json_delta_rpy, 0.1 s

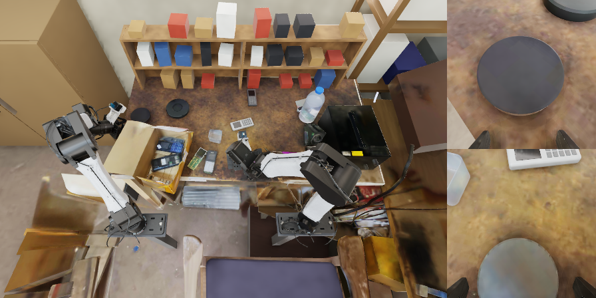R 276 -88 38, 64 7 -76, 14 -99 2, 95. L 442 428 24, 55 -54 -64, -68 -73 3, 60. Camera -162 -2 918, 47 -1 -88, -1 -100 0

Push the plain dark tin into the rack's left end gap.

{"right": {"position": {"x": 0.2, "y": 0.1, "z": -6.7}, "rotation": {"roll": 0.0, "pitch": -0.1, "yaw": 0.0}}, "left": {"position": {"x": 1.7, "y": -0.4, "z": -1.2}, "rotation": {"roll": 0.0, "pitch": -0.4, "yaw": -0.1}}}
